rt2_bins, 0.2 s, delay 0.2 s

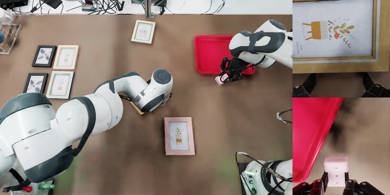R 478 -398 78, -13 25 -96, -88 -48 0, 35. L 338 -57 10, 1 0 -100, 62 -78 0, 89. Camera 10 -22 973, 36 3 -93, 2 -100 -3

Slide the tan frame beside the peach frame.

0 128 128 128 128 128 128 254 144 140 128 128 128 128 0
